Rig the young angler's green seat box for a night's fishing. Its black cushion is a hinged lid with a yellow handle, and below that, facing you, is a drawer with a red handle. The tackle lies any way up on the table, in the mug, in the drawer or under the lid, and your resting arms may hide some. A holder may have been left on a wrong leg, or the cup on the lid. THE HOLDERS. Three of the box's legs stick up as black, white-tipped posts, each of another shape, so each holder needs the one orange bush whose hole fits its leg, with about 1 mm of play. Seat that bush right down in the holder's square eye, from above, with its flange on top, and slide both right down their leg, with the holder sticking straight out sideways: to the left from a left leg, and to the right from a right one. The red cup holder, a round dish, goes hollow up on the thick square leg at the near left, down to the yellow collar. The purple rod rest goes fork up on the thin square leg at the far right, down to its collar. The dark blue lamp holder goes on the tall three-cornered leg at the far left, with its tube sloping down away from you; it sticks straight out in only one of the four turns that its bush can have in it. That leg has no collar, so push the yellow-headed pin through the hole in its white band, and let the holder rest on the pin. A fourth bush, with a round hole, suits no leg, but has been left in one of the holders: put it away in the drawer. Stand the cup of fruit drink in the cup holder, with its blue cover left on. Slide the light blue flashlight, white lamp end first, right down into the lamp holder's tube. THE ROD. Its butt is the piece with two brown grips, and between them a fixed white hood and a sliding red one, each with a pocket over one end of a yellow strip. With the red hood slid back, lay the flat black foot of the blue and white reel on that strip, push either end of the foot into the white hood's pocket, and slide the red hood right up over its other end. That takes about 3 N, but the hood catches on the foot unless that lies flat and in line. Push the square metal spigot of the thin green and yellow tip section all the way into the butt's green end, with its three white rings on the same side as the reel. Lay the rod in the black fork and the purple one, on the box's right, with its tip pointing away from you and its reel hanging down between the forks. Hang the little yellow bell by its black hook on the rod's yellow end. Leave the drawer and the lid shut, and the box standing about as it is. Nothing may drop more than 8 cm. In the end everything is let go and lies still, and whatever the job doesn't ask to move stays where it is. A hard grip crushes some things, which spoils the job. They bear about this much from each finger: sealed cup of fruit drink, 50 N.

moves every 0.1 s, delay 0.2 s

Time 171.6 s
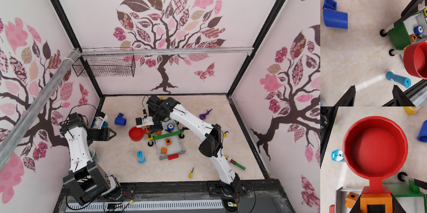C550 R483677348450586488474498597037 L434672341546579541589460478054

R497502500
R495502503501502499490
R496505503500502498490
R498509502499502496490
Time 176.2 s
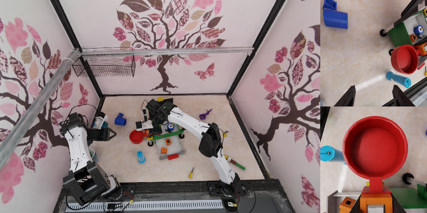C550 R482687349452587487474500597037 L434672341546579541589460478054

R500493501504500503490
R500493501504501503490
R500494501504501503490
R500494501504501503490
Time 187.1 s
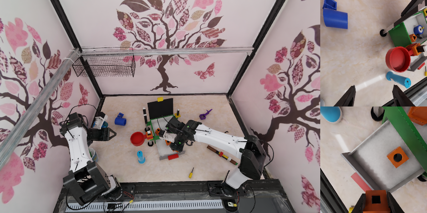C550 R521694332476597509540502592034 L434672341546579541589460478054

R540494518505512503490
R540494520505513504490
R538493522506512505490
R535494522506511505490
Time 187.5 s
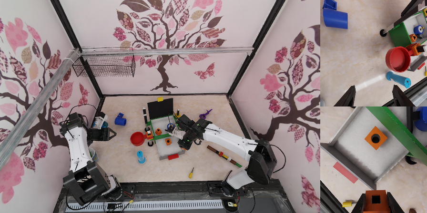C550 R534694337478597512552501585034 L434672341546579541589460478054

R536495520505511504490
R535495519505510504490
R536495519505510504490
R537496519505510504490
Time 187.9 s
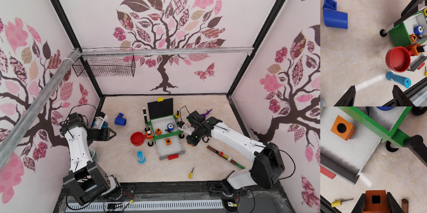C550 R545695342479596516564501577034 L434672341546579541589460478054

R537496519506510503490
R537496519506511503490
R537497520506510502490
R537498521505510502490
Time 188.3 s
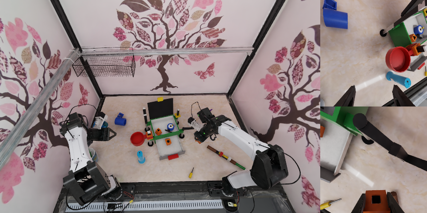C550 R560696349482596519576502565034 L434672341546579541589460478054

R537500522504510502490
R525500516504506502490
R524500519504506501490
R526496523506507501490
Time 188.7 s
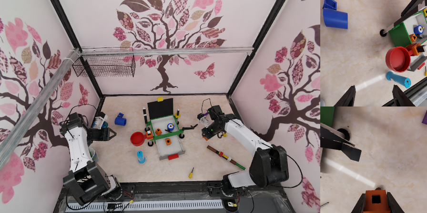C550 R573697355484596522585501553034 L434672341546579541589460478054

R533495529507510501490
R526492526507508501490
R523494529508510501490
R524499532507513500490
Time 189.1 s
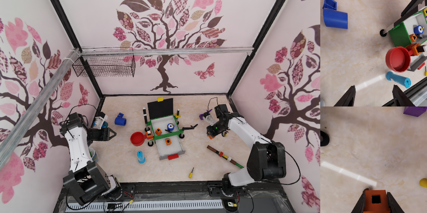C550 R583699359487596523590502543034 L434672341546579541589460478054

R526501533506514500490
R516504535506519499490
R503504535507522498490
R497511527506520498490
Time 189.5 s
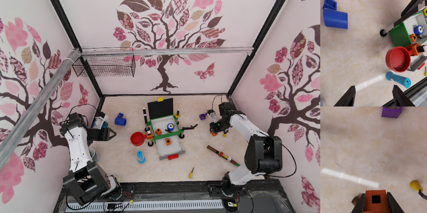C550 R589703366489596524595502532034 L434672341546579541589460478054

R495515519505517498490
R498516512505514499490
R500516507504511498490
R501515505504508498490
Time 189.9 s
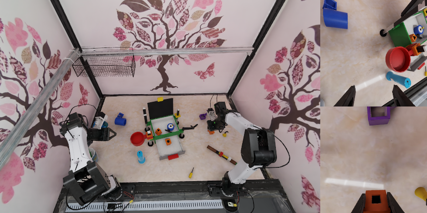C550 R588708372494596526599502516034 L434672341546579541589460478054

R501511506504505498490
R502508506504503499490
R502507506504502499490
R502506505504501498490
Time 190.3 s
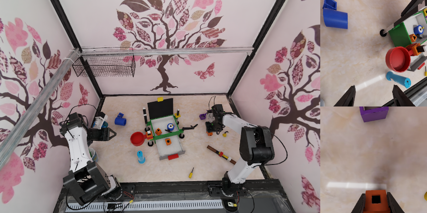C550 R588714372496597525600501509034 L434672341546579541589460478054

R502507504504501498490
R502507504504501498490
R502505504504500499490
R502503504504500499490
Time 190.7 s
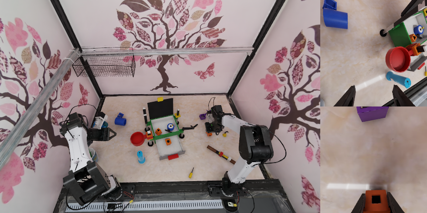C550 R588716372497596526600501508034 L434672341546579541589460478054

R502500503504500499490
R502499503503500498490
R502498502503500498490
R502498502503500499490
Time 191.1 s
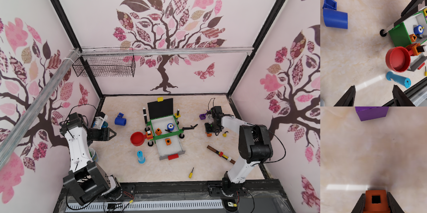C550 R588718373497596527600501508034 L434672341546579541589460478054

R502498502
R501498501
R501498500
R501498500
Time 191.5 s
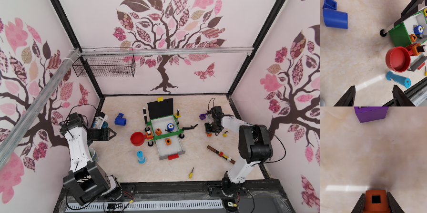C550 R588718373497596528600501508034 L434672341546579541589460478054

R501498500
hold
hold
hold
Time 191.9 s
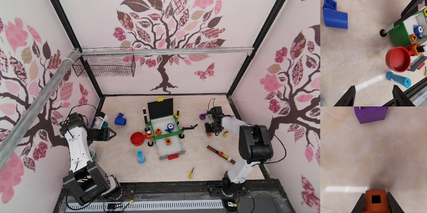C550 R588718373497596529600500508034 L434672341546579541589460478054

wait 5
R500499500500500500529
R500499500500500500529
R500499500500500500525
hold
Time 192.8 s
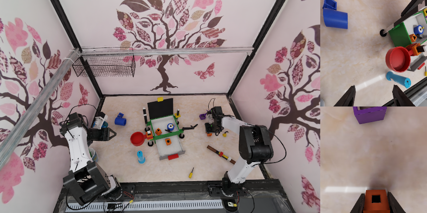C550 R588718373498596529600500508048 L434672341546579541589460478054

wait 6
R500481499501500500500
R501462497503500500500
R500458498496500499500
R499463502488500499500
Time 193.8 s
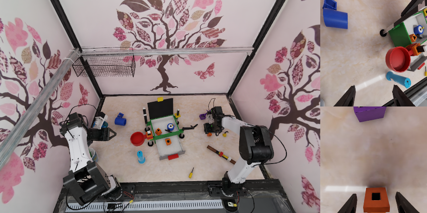C550 R588716372498596529600500508061 L434672341546579541589460478054

R499476503479500498500
R499490496470500498500
R499498489466500497500
R499497486465500497500
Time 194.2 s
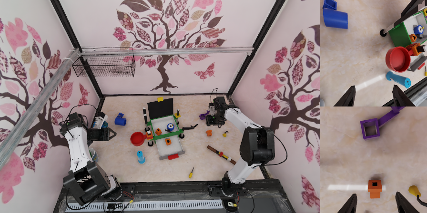C550 R588700378498597525600500508061 L434672341546579541589460478054

R499504482472500498500
R499512479479500499500
R499519477485500499500
R499520484489500499500
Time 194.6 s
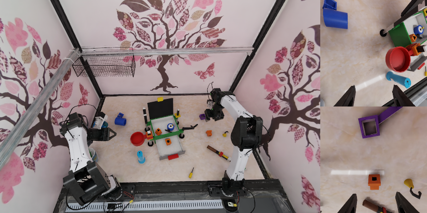C550 R588698380500600503600500508061 L434672341546579541589460478054

R499522489491500499500
R499522492492500499500
R499523494493500499500
R498522495494500500500
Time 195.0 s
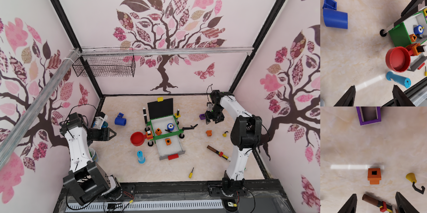C550 R589699376500600497600500508061 L434672341546579541589460478054

R498519496495500500500
R498517497495500500500
R498515498496500500500
R498515497495500500500
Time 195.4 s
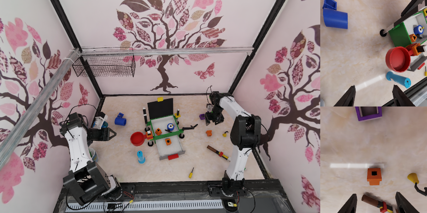C550 R589701375501600495600500508061 L434672341546579541589460478054

R498515497495500500500
R498514497495500500500
R498512497496500500500
R498507498
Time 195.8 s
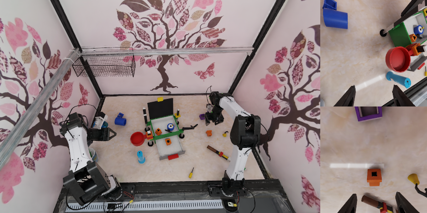C550 R589703375501600494600500508061 L434672341546579541589460478054

R499502499
hold
hold
hold
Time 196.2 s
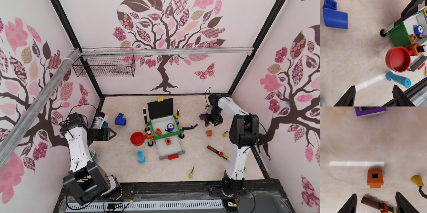C550 R588705375501600491600500509061 L434672341546579541589460478054

R500512499
R500521498
R500522497
R500519500
R499516503
R500515503
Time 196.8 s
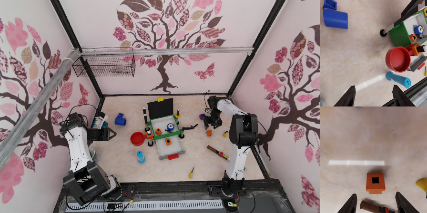C550 R588711373501599489600500509061 L434672341546579541589460478054

R500513502
R499511502
R499507502
R500507502
